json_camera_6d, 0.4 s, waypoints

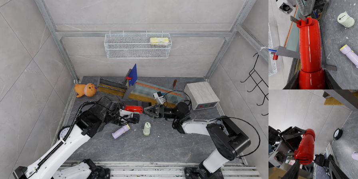R 57 114 736, -99 -10 -8, -11 31 94, 54. L -53 102 699, 38 -6 92, -11 99 11, 43. Camera 896, 0 -63 -77
{"right": {"position": [0.057, 0.114, 0.736], "rotation": [0.073, -0.945, 0.319, -0.106, 0.311, 0.945], "gripper": 0.054}, "left": {"position": [-0.053, 0.102, 0.699], "rotation": [0.917, 0.146, -0.371, -0.111, 0.987, 0.113], "gripper": 0.043}}

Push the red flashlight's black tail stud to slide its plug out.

{"right": {"position": [0.077, 0.118, 0.729], "rotation": [0.060, -0.951, 0.304, -0.120, 0.295, 0.948], "gripper": 0.056}, "left": {"position": [-0.053, 0.108, 0.705], "rotation": [0.918, 0.155, -0.366, -0.128, 0.987, 0.097], "gripper": 0.000}}
